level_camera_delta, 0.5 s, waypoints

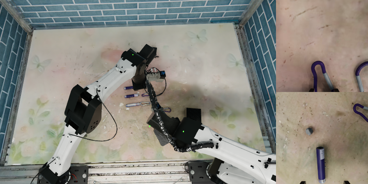R 95 758 115, -11 97 22, 88 -1 48, 40. L 6 814 333, 15 99 1, 14 -1 -99, 20. Camera 828, -1 94 34, 100 2 0

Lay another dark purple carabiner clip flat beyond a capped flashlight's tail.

R500500501499499501501 L500490500501500500511
